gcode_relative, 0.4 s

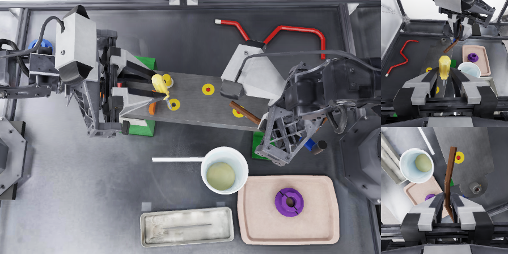R 18 -155 239, 7 15 -99, 90 -44 0, 9. L 53 30 317, 10 -88 -46, -99 -10 -2, 17. Camera -151 -22 794, 29 1 -96, 0 -100 -1

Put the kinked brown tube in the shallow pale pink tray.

T1 G91 G1 X-40.9 Y-19.9 Z-5.7 A0.1 B0.0 C2.6 S0.0
T2 G91 G1 X0.0 Y0.0 Z0.0 A0.0 B0.0 C0.0 S0.0
